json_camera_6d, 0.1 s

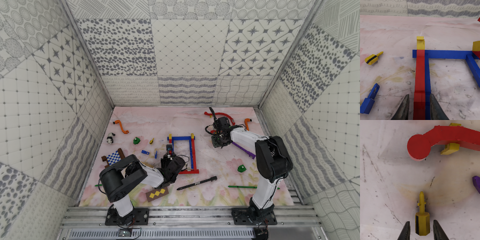R 233 150 979, -8 37 93, 98 -13 13, 31. L -57 197 908, -5 -43 90, 100 -4 4, 28. Camera 881, 0 -64 -77
{"right": {"position": [0.233, 0.150, 0.979], "rotation": [-0.165, -0.921, 0.352, 0.983, -0.126, 0.132], "gripper": 0.031}, "left": {"position": [-0.057, 0.197, 0.908], "rotation": [-0.023, -0.900, -0.436, 0.998, -0.045, 0.039], "gripper": 0.028}}

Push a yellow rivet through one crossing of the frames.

{"right": {"position": [0.234, 0.159, 0.988], "rotation": [-0.172, -0.910, 0.377, 0.983, -0.132, 0.130], "gripper": 0.031}, "left": {"position": [-0.057, 0.197, 0.908], "rotation": [-0.026, -0.899, -0.437, 0.998, -0.046, 0.037], "gripper": 0.028}}
